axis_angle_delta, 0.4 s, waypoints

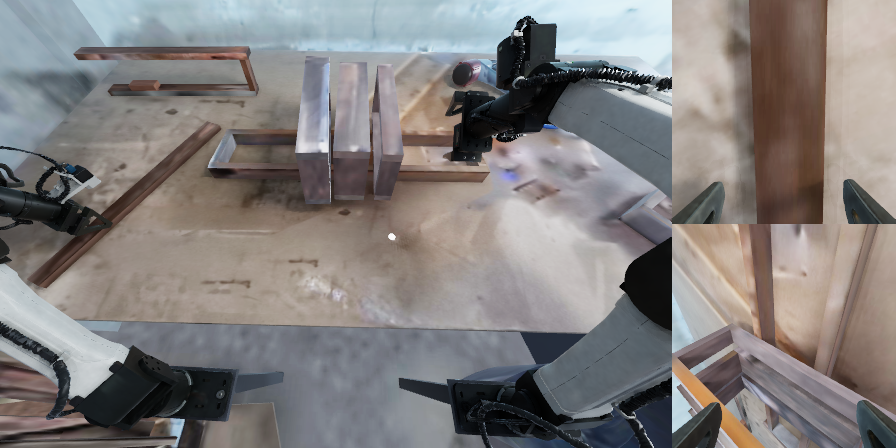R 511 -231 184, 60 20 -78, -79 -2 -61, 88. L 357 647 33, 35 -13 -93, -39 -92 -2, 77. Camera 50 3 550, 51 3 -86, 4 -100 -1

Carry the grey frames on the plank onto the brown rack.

right position: 0.0 0.0 0.0; rotation: 0.09 -0.78 0.62 0.1; gripper: 8.8
left position: -0.9 -0.7 3.6; rotation: -0.46 0.89 0.00 3.2; gripper: 7.8
